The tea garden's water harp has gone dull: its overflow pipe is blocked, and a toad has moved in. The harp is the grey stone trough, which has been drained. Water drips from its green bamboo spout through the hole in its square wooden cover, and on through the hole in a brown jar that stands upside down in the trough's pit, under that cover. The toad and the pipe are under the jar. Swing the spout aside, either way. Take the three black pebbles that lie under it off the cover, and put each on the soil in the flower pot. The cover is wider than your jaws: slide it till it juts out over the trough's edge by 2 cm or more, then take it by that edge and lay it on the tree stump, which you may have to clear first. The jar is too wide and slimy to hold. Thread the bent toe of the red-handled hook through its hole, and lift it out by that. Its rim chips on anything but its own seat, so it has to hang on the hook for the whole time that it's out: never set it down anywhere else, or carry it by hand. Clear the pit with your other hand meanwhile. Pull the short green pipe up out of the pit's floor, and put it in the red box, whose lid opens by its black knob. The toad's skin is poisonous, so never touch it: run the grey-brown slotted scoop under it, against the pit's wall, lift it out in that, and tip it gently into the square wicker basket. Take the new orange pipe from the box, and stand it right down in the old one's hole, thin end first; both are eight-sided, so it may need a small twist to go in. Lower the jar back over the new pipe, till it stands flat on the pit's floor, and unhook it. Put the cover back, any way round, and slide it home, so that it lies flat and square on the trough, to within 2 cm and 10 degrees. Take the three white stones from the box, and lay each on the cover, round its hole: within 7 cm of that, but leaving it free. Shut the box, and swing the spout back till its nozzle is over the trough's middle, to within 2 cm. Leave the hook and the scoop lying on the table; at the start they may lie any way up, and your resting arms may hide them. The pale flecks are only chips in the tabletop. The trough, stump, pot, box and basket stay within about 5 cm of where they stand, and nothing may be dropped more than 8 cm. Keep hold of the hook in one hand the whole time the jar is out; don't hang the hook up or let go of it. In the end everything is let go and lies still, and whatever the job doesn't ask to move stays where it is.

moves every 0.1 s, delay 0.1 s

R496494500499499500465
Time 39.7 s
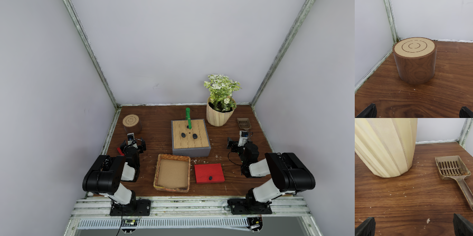C550 R591695373507530595600502492094 L429689371472522593596509527095

R492488501498498500465
R486481500494496500481
R482476500491494500500
R479476498487494500500
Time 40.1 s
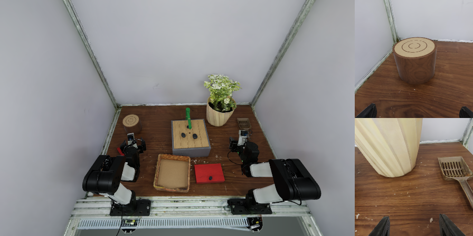C550 R588689374504531595600501496061 L429689371472522593596509527095

R478482494482494500500
R473478494481492500500
R470469496482492500500
R457462500484488500500
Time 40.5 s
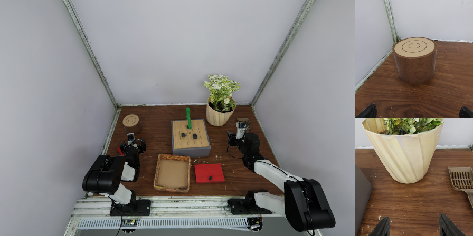C550 R579676375496540591600501504061 L429689371472522593596509527095

R447461503484485500500
R438470505483483500500
R434481507482483499500
R430494507481483498500
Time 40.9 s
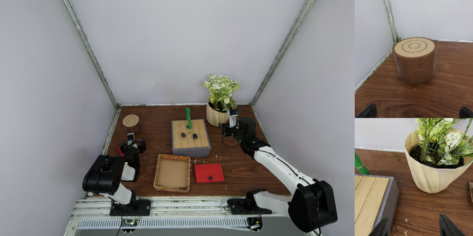C550 R560660379480549585598502522061 L429689371472522593596509527095

R429499507481484497500
R429501507481485496500
R429502507482485496500
R432500508484487496500
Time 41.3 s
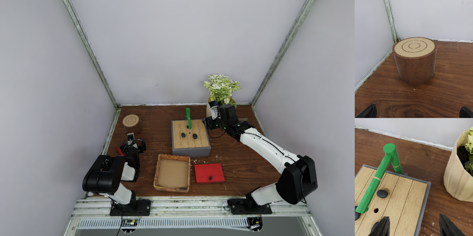C550 R535658384468563571592503539061 L429689371472522593596509527095

R434499510487488496500
R451512507487492495500
R467526504487495494500
R487537499487498493500
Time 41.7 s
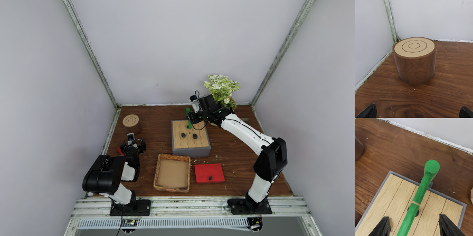C550 R516660389463571560587504549061 L429689371472522593596509527095

R496537498488500494500
R498527497491500496500
R498516498494500497500
R497506499496500499500
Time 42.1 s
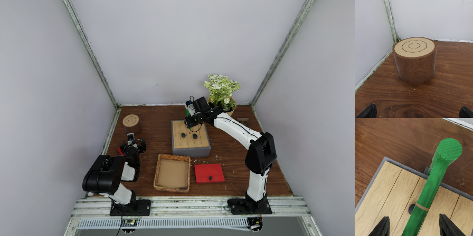C550 R516670389468579552587503549061 L429689371472522593596509527095

R497501499
R497498499
R497498499
R497498499
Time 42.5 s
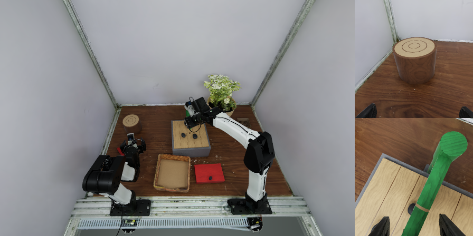C550 R516672388469580551587503549061 L429689371472522593596509527095

R497497499
R497497500
R497497500
R497498500
R497498500
R497498500
R497498500
R497498499
R507499502501496497500
R517501505504493493500
R528501509506488488500
R538502512508485485500
R541498516509484484500
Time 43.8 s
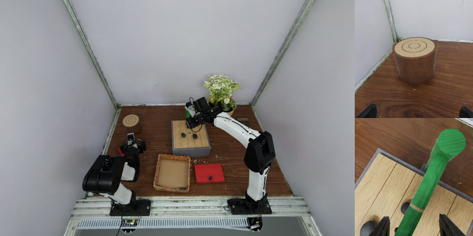C550 R521673391470581551583495556061 L429689371472522593596509527095

R542496518509485483500
R538493523509485483500
R534493526508485483500
R528493533507486484500
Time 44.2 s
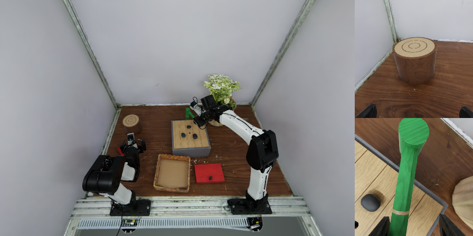C550 R532674396475581553574481565061 L429689371472522593596509527095

R523497538506487485500
R517499538505489487500
R513499536505491489500
R509497529504493491500
